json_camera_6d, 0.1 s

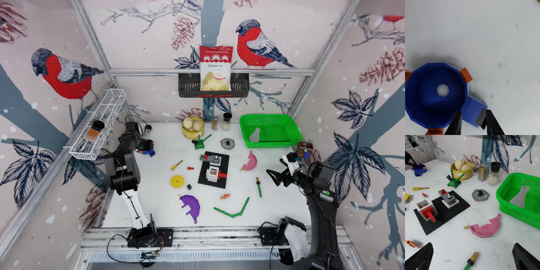R 341 146 761, -54 -33 77, 81 -45 38, 93. L -330 68 1017, 14 20 97, 96 19 -18, 26. Camera 901, 1 -65 -76
{"right": {"position": [0.341, 0.146, 0.761], "rotation": [-0.219, -0.831, -0.511, 0.812, -0.446, 0.377], "gripper": 0.093}, "left": {"position": [-0.330, 0.068, 1.017], "rotation": [0.224, -0.961, 0.162, 0.964, 0.195, -0.179], "gripper": 0.026}}

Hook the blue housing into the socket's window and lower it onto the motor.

{"right": {"position": [0.341, 0.146, 0.761], "rotation": [-0.219, -0.831, -0.511, 0.812, -0.446, 0.378], "gripper": 0.093}, "left": {"position": [-0.336, 0.068, 1.021], "rotation": [0.220, -0.961, 0.169, 0.969, 0.195, -0.152], "gripper": 0.025}}
